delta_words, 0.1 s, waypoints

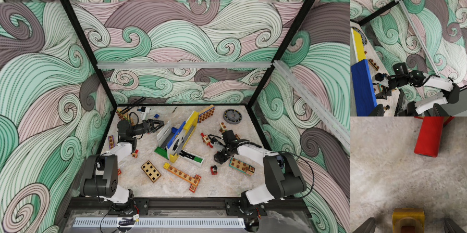R 279 860 390, -16 97 20, 77 0 64, 75. L -78 590 452, 97 -8 25, 4 -88 -47, 53. Camera 876, -1 76 65, 100 1 0

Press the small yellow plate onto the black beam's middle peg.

R right 0 tipaway 0 close 75 L right 0 open 1
